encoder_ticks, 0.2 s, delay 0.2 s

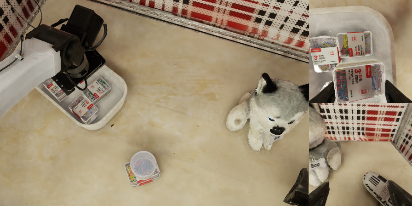R joints 2 91 16 63 3 -2, 381 -303 113, 98 -3 -21, -2 -100 4, 90. L joints -4 120 96 -51 -14 -65, 466 313 78, 27 22 -94, 87 -47 14, 71. Camera 150 -1 782, 39 14 -91, 33 -94 0
2069,3084,2229,2766,2086,2030,90,2001,3415,3145,1469,1885,1303,71

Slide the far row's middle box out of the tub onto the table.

2069,3084,2229,2766,2086,2030,90,1999,3384,3147,1465,1883,1302,58
